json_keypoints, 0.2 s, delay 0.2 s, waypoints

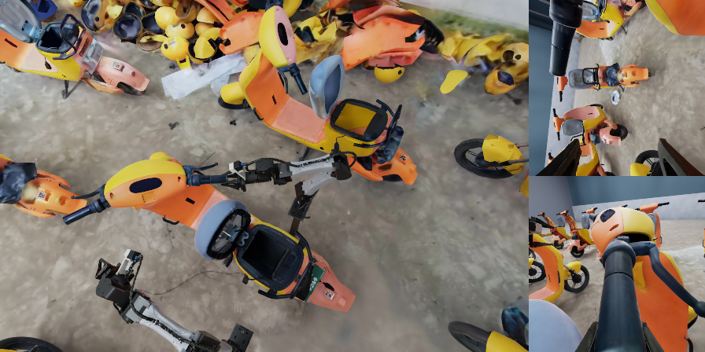R 316 -185 943, 85 52 -5, 52 -85 -7, 35. L 526 291 939, 85 -35 -38, -46 -16 -87, 72. Camera -67 223 2092, 19 -39 -90, -90 -43 0
{"right": {"points": [213.4, -247.8, 949.3, 301.1, -161.5, 944.7, 329.9, -208.7, 941.0]}, "left": {"points": [423.9, 333.2, 984.8, 505.1, 283.7, 898.4, 547.4, 298.1, 979.0]}}

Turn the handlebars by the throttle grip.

{"right": {"points": [222.6, -260.5, 959.3, 297.5, -163.7, 960.6, 328.9, -199.9, 956.3]}, "left": {"points": [443.1, 323.0, 985.9, 528.0, 269.9, 905.7, 563.8, 279.5, 988.9]}}
